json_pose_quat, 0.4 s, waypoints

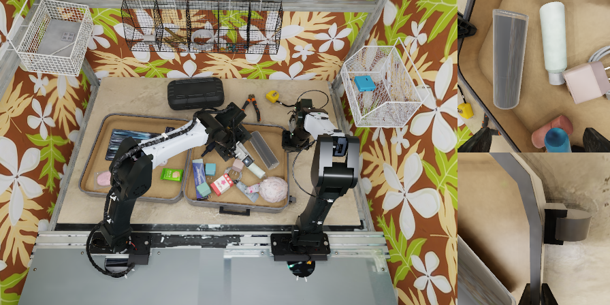R 354 -294 52, 7 15 -99, -8 -98 -15, 9. L 324 -99 123, 20 -44 -88, -54 70 -47, 82. Camera -150 -43 958, 47 -2 -88, 0 -100 2
{"right": {"position": [0.354, -0.294, 0.052], "rotation": [0.075, -0.996, 0.044, -0.031], "gripper": 0.009}, "left": {"position": [0.324, -0.099, 0.123], "rotation": [0.028, -0.298, 0.922, -0.246], "gripper": 0.082}}

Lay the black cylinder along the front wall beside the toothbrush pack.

{"right": {"gripper": 0.005}, "left": {"position": [0.340, -0.151, 0.113], "rotation": [0.059, -0.244, 0.927, -0.279]}}
